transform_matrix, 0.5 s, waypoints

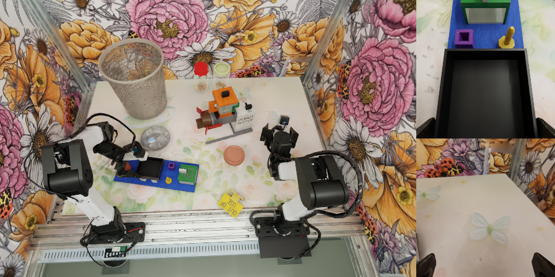R 374 -342 104, 91 -28 -29, -28 -96 4, 95. L 246 232 61, -13 -66 -74, -98 20 -1, 95. Camera -155 -19 937, 51 -2 -86, -4 -100 0
right matrix: 0.294 -0.277 0.915 0.374 -0.040 -0.960 -0.278 -0.342 0.955 0.045 -0.294 0.104; gripper: 0.095
left matrix: -0.154 -0.980 -0.130 0.246 -0.725 0.201 -0.659 0.232 0.671 -0.008 -0.741 0.061; gripper: 0.095

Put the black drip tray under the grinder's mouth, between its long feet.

left matrix: -0.142 -0.983 -0.119 0.246 -0.728 0.185 -0.660 0.232 0.671 -0.007 -0.742 0.056
